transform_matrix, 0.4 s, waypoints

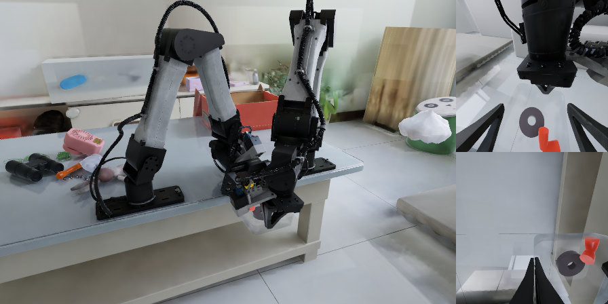R -160 -31 -22, 9 17 -98, 100 1 9, 2. L -91 -45 18, -93 -21 -31, -23 97 4, 94. Camera -644 272 396, 85 -35 -39, -38 -92 0
right matrix: -0.022 0.996 0.091 -0.160 0.985 0.006 0.174 -0.031 0.173 0.093 -0.981 -0.022; gripper: 0.002
left matrix: -0.292 -0.234 -0.927 -0.091 -0.108 0.971 -0.211 -0.045 0.950 0.039 -0.309 0.018; gripper: 0.094

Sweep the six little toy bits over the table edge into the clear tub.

right gripper: 0.000
left matrix: -0.334 -0.147 -0.931 -0.114 -0.066 0.989 -0.132 -0.053 0.940 0.018 -0.340 0.011
